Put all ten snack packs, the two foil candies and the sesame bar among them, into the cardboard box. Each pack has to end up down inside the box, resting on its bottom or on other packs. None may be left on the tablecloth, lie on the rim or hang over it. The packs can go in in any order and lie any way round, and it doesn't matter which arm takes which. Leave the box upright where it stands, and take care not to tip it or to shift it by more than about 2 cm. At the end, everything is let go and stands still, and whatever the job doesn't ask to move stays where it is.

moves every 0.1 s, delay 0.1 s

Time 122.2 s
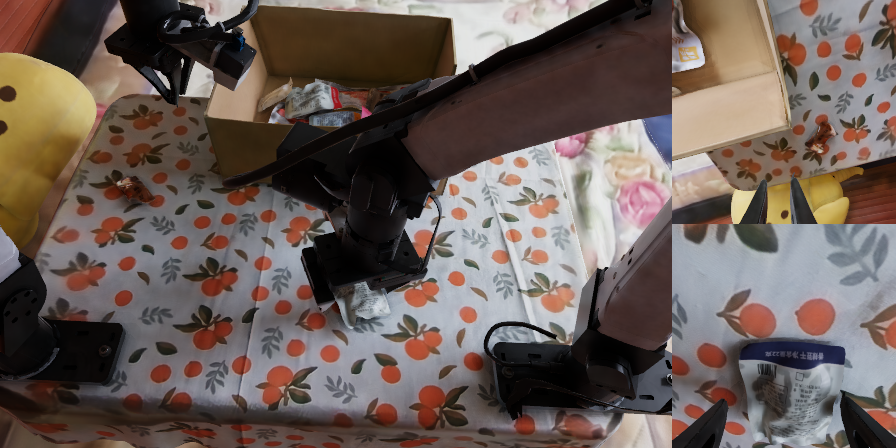C554 R506640321490600497594510534079 L450608373498600496462496408015

R504509498499500497493 L486505493502505499505
R503508499499500497493 L486505493502505499500
R504508498498500497493 L485505493502505500506
R504508498498500497493 L487505493502505500505
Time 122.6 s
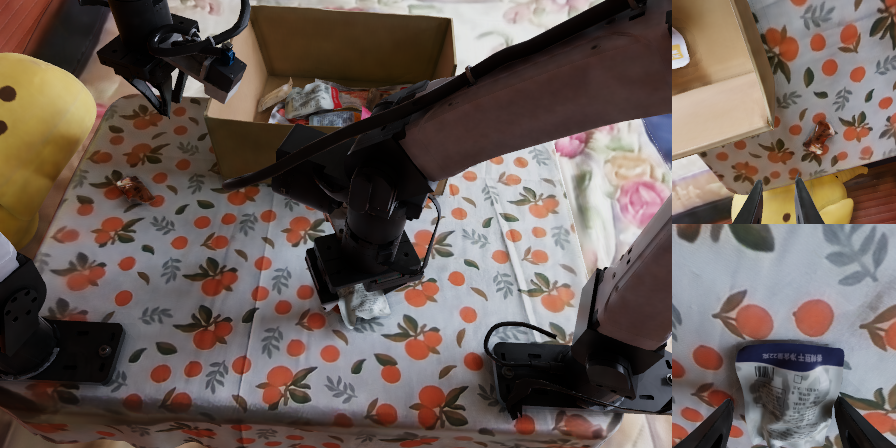C554 R506640321491600498594509533070 L448611372498600497459496409021

R503507498498500498493 L487506493501505500506
R502507497498500498493 L486506493502505500500
R501507497498500499493 L486506493502505500506
R501507497497500499493 L486506493502505500500
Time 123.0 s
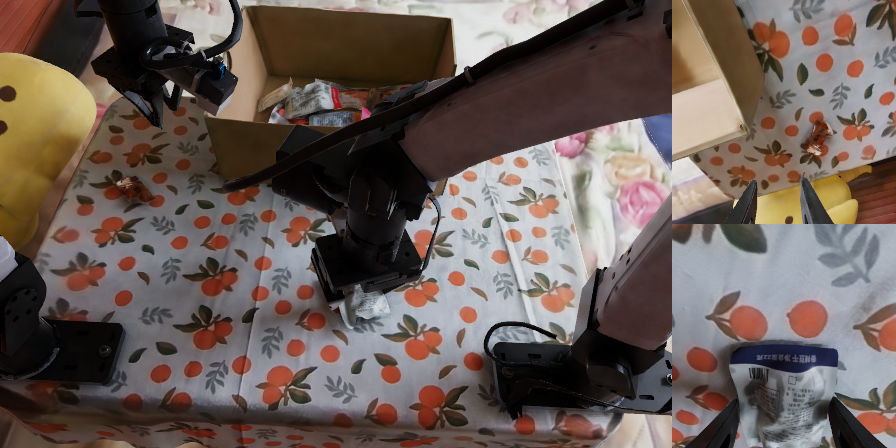C554 R506640322492600499594508533061 L446613371498600496455496411029

R501506496497500499493 L486506493502505500506
R501506497497500499493 L485506493502505500500
R501506497497500499495 L485506493502505500505
R501506497497500499495 L486506493502505500500
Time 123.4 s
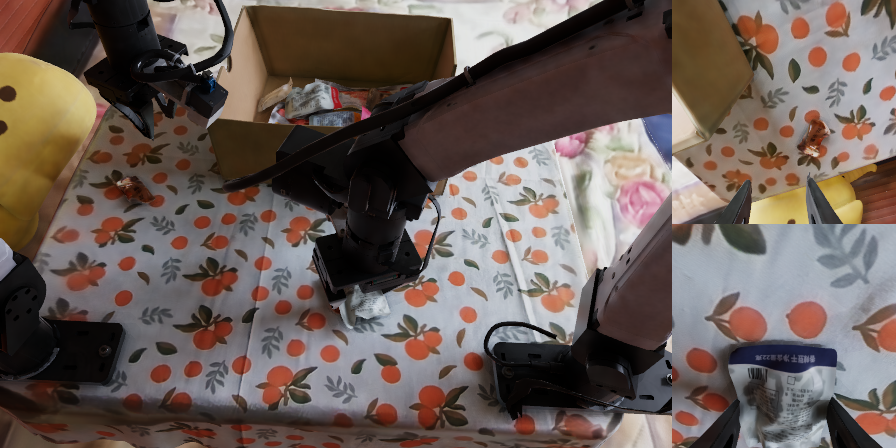C554 R506640322492600499594507533058 L443616369498600496451496413036

R501506497497500499507 L486507492502505500506
R501506497 L486507492501505500505
R501506497 L486507492501505500506
R501506497 L487507493502505500500
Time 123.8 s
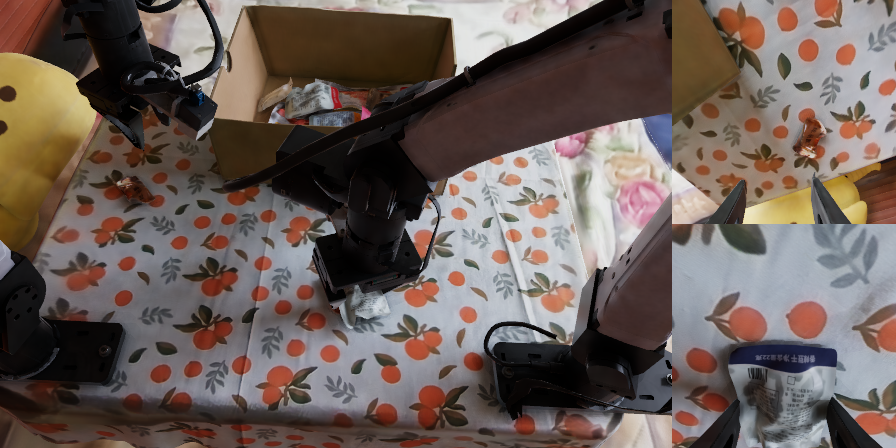C554 R506640322492600499594507533058 L441618368498600496448496415044

R501502497 L487507492502505500505
R501497497 L487507492502505500500
R501485497 L486507492502505500505
R499473498 L486508492501504500500
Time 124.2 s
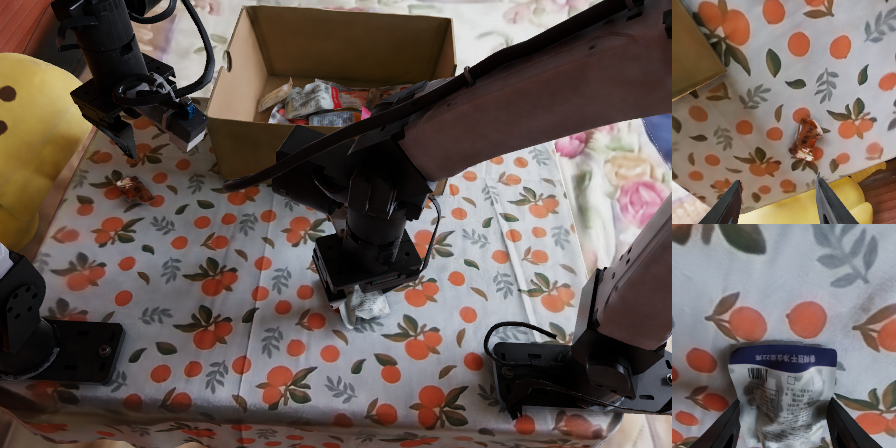C554 R507640321494600498594506533058 L439621366499600497445497417050

R493460503499502503500 L487507493501504500505
R486449507501504507500 L488507493501504500500
R485450509501505508500 L489505493502504500500
R489451511501507507500 L489505493502504500500
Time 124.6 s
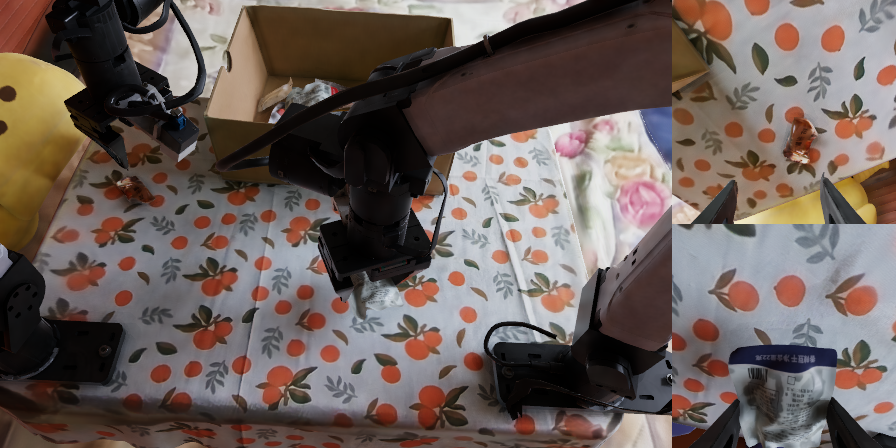C554 R509631320498600495595503532058 L437624365499600496442496418055

R492451513500509505500 L489505493502503500500
R493453515500510506500 L489506494501503500500
R493454521501511507500 L489506493501503500507
R495456522500511506500 L490506493502503500507
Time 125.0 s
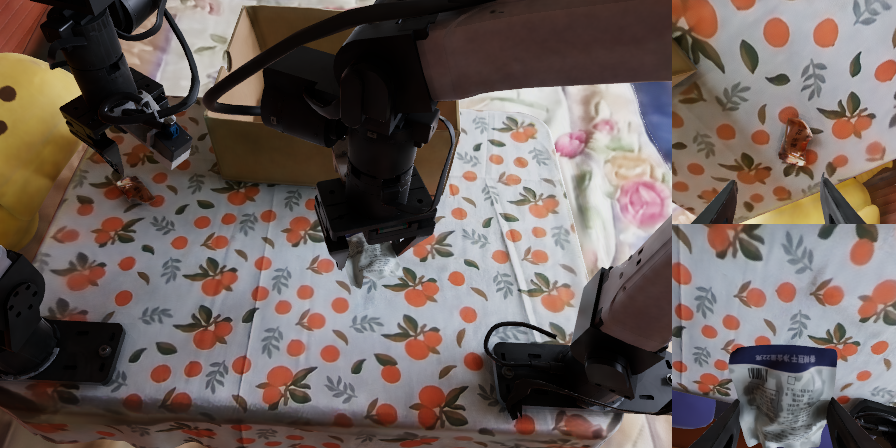C554 R509617324498600495597503524058 L435625364499600497440496420059

R496458523500510506500 L490505493502503500500
R495470516500507505500 L491503494
R496478515500506504500 L491503495
R498482515499505503500 L492503495
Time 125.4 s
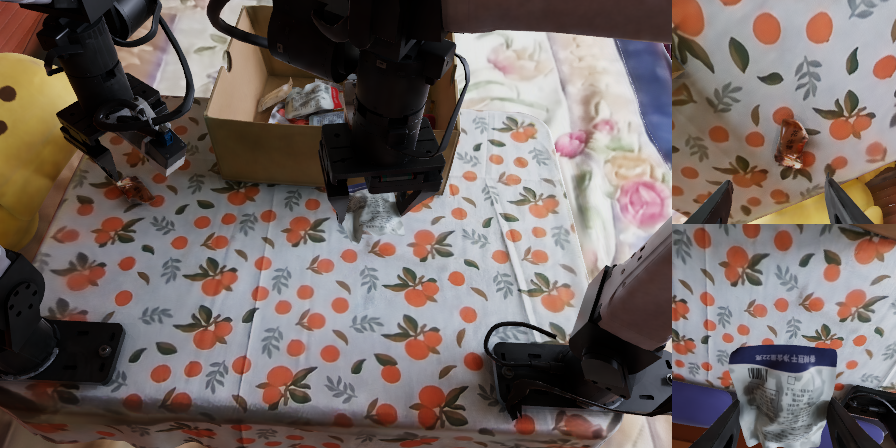C554 R509608329495600497598505517058 L434626363499600497439497421062

R498482517499505503500 L492503495
R498484515499504503500 L492503495501502500500
R497486513500503503500 L492503495
R498487511500502503500 L492503495
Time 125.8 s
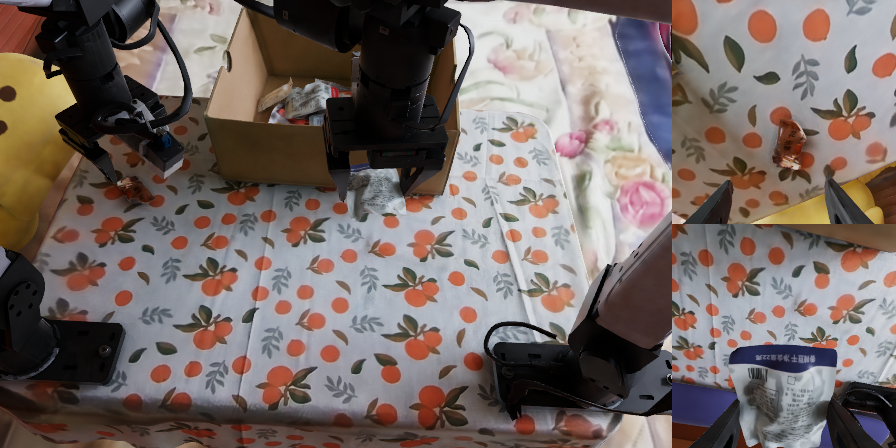C554 R509604333495600497599505511058 L433627363499600497438497421062

R498487510 L493503495
R498487510499501502500 L493502495
R498488511499501502500 L493502495
R497489510499501503500 L493502495
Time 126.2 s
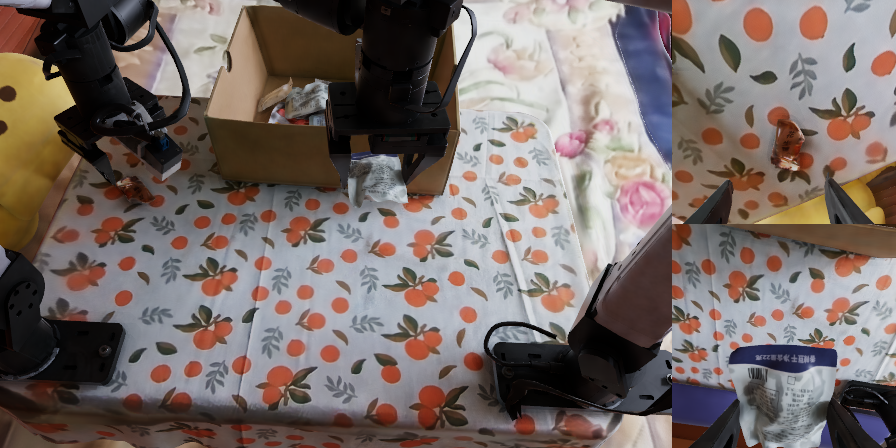C554 R510602335495600496599505509058 L433628363499600496438497422062

R497491507500501503500 L493502495
R497492504 L495500497
R498493503 L498500498
R498493503 L498501499
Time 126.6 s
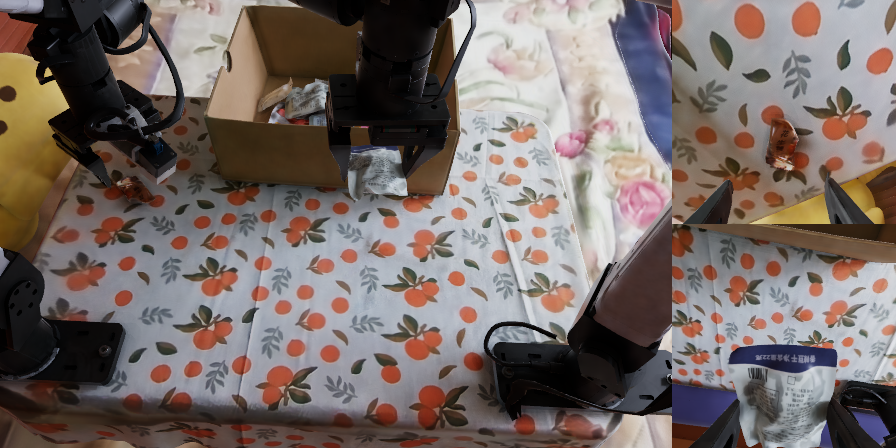C554 R510601336495600497600505508058 L432628362499600497438497422062

R498493503 L498501499
R498494503 L498500499
R498497502
R499499501
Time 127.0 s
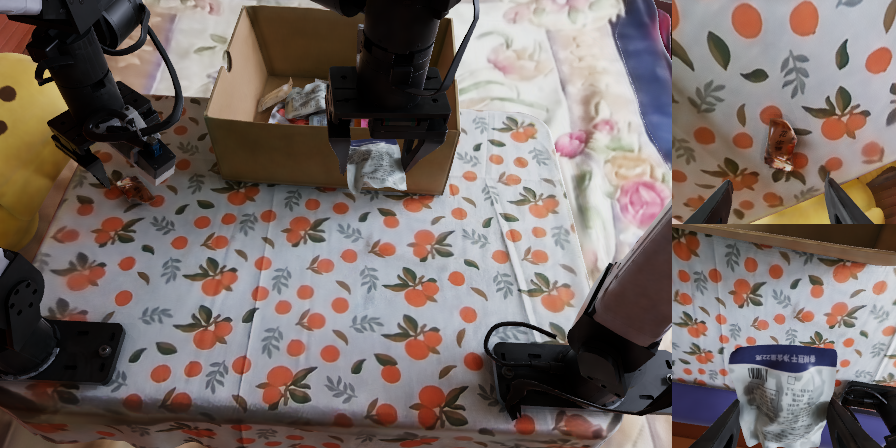C554 R509600337493600497599507508058 L431628362499600498437498422062

hold
hold
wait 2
R493499513 L497510500
R485498526500502499500 L495519500
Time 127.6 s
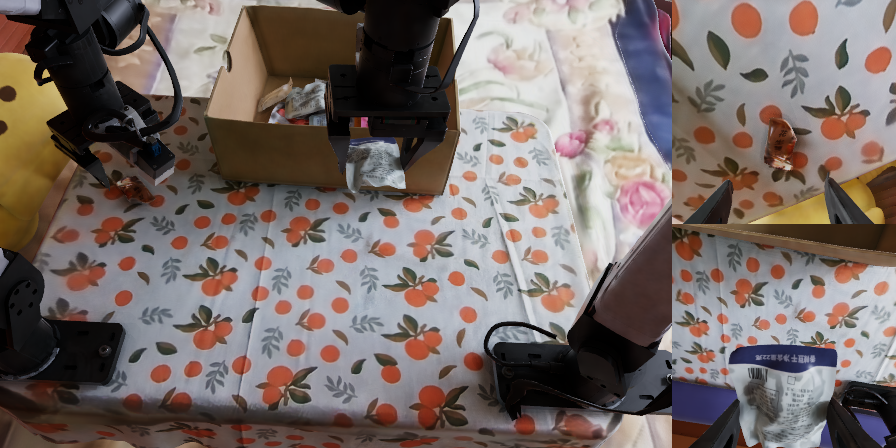C554 R509599338493600496599507508058 L431629362500600499437499422062

R484500526 L495519498
R484501527501502499500 L497517497
R483498530 L498518498
R480497536502502499500 L498520498497501501500
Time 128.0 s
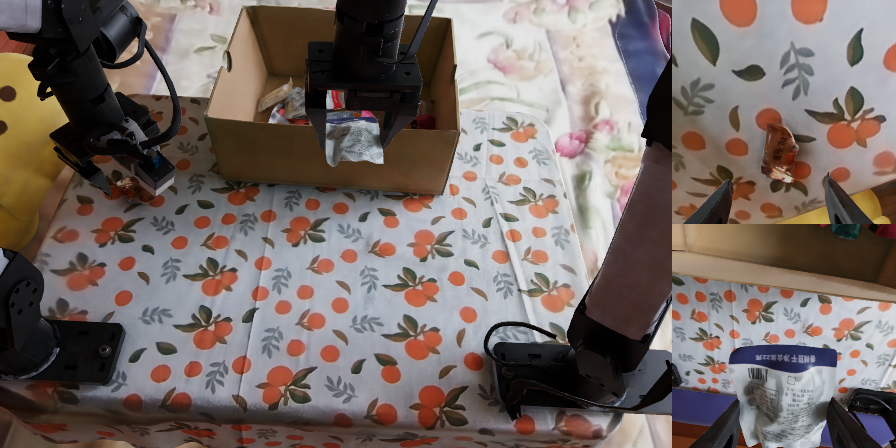C554 R503599347493600495600507505058 L430633362500600501438501422062

R486500527 L498517497497501501500
R486501527503502499500 L499515496497501501500
R485499531505503501500 L499513497497500501500
R481498538506504502500 L499515497497500501500
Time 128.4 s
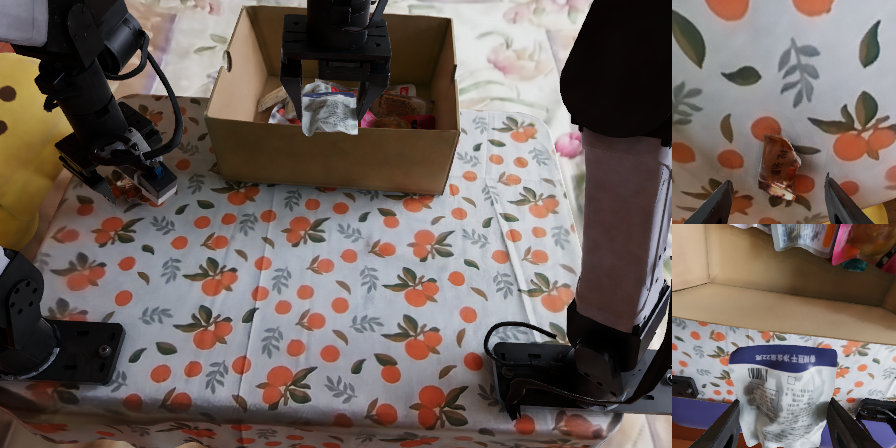C554 R497598356493600496600508503058 L430637362500600501437501422062

R488500529505503500500 L499513497497500501500
R487501529506503501500 L499512497496500501500
R484500532508503503500 L499511498497500501500
R482499538510504505500 L499512498497500501500
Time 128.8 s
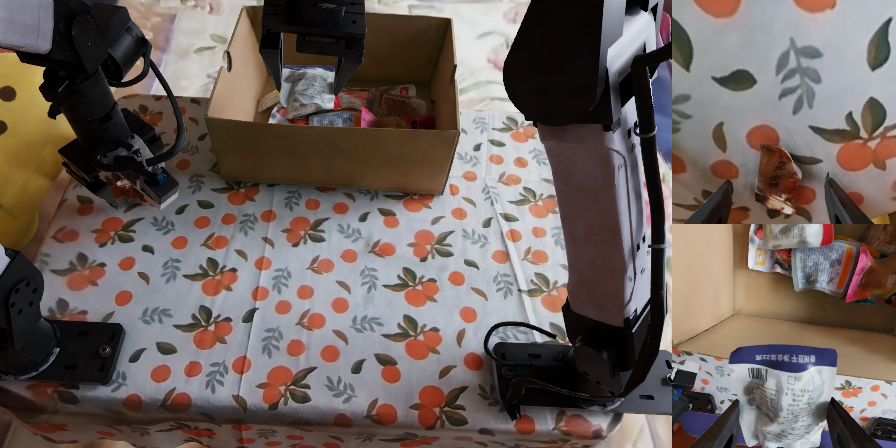C554 R491598367489599502599511500058 L430639362500600501437501422062

R481508539510505505500 L499511497497500501500
R482515538510505505500 L499511497497500501500
R485518533508505503500 L499510497497500501500
R494529520501505497500 L499508497497500501495
